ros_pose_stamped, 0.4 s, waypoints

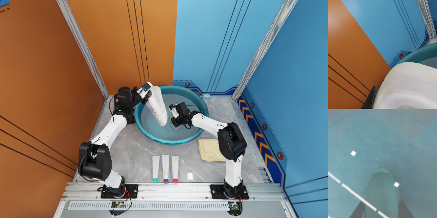R 428 -14 81, 47 33 -82, 58 -82 0, 44. L 475 145 350, 79 -61 -3, -53 -66 -53, 15. Camera -124 57 882, 64 1 -77, 1 -100 0
right_pose: {position: {x: 0.4284, y: -0.0143, z: 0.0809}, orientation: {x: -0.908, y: -0.289, z: -0.290, w: 0.091}}
right_gripper: {position: 0.0444}
left_pose: {position: {x: 0.4751, y: 0.1451, z: 0.3504}, orientation: {x: 0.589, y: -0.409, z: 0.696, w: 0.034}}
left_gripper: {position: 0.0146}

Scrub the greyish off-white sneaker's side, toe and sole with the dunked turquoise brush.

right_pose: {position: {x: 0.4202, y: -0.0170, z: 0.0512}, orientation: {x: -0.917, y: -0.288, z: -0.265, w: 0.081}}
right_gripper: {position: 0.0798}
left_gripper: {position: 0.0000}
